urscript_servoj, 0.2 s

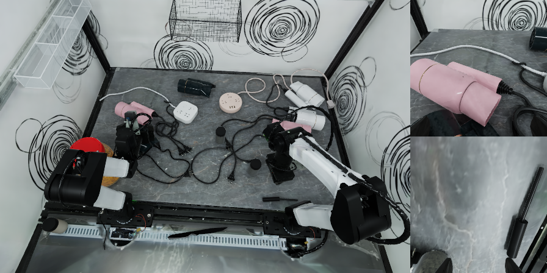R joints 23 75 48 -70 2 99, 156 -245 76, -10 -9 -99, -97 -23 12, 48. L joints -3 82 11 54 -9 -1, 348 307 91, 95 9 -30, 8 -100 -3, 94. Camera -140 4 870, 49 3 -87, 6 -100 0
servoj([0.3943, 1.3101, 0.8462, -1.2273, 0.0335, 1.7293]) # right
rq_move(124) # right
servoj([-0.0595, 1.4315, 0.1874, 0.9373, -0.1494, -0.0195]) # left
rq_move(0) # left

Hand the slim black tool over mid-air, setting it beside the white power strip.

servoj([0.3747, 1.3232, 0.7977, -1.2834, -0.0689, 1.8083]) # right
rq_move(131) # right
